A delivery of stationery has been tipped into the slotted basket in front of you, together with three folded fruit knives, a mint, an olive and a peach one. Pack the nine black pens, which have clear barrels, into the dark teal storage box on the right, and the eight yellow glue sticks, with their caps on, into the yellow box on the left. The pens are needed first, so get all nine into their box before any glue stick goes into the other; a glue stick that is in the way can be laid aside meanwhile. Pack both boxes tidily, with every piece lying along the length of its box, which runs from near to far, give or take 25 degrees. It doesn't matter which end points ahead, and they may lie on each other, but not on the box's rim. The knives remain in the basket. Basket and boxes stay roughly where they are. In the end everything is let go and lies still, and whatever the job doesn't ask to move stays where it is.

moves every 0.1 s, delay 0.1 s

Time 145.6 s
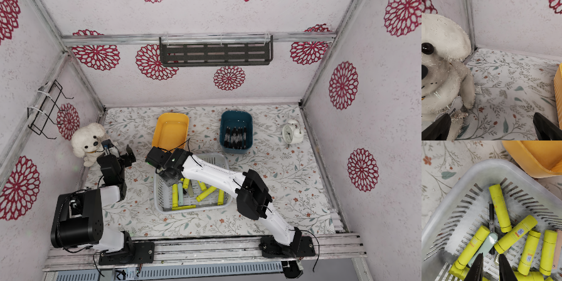C556 R462709346481593531575494565018 L399706377469531590594499533092

R497514503501499497500
R498515503501499497500
R499515503501499496500
R499515503501499496500
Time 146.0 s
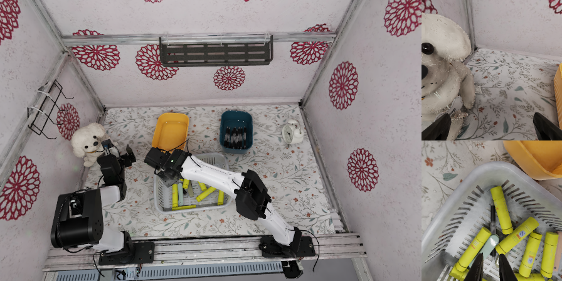C556 R462709346480593532575494566018 L399706377469531590594499533092

R499516502501499496500
R500516502500500496500
R500515501500500496500
R500510500
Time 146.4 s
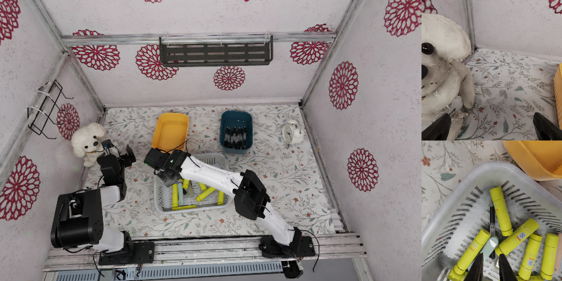C556 R461711347482593532575492566018 L399706377469531590594499533092

R500503500
R500498500
R500497500
R500498500
